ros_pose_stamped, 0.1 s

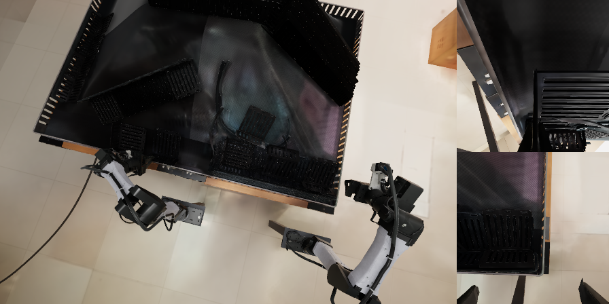R 281 -351 315, 47 2 -88, 3 -100 -1, 92. L 211 495 128, 51 -36 -78, 84 0 54, 4. Camera 116 105 1134, 20 5 -98, 24 -97 0
right_pose: {position: {x: 0.2808, y: -0.3515, z: 0.3154}, orientation: {x: -0.970, y: -0.012, z: -0.243, w: 0.007}}
right_gripper: {position: 0.0918}
left_pose: {position: {x: 0.2106, y: 0.4950, z: 0.1275}, orientation: {x: 0.701, y: 0.632, z: 0.073, w: 0.321}}
left_gripper: {position: 0.0040}

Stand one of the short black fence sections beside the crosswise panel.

right_pose: {position: {x: 0.2809, y: -0.3515, z: 0.3154}, orientation: {x: -0.970, y: -0.012, z: -0.243, w: 0.007}}
left_pose: {position: {x: 0.2121, y: 0.4958, z: 0.1168}, orientation: {x: 0.702, y: 0.632, z: 0.071, w: 0.321}}
left_gripper: {position: 0.0000}
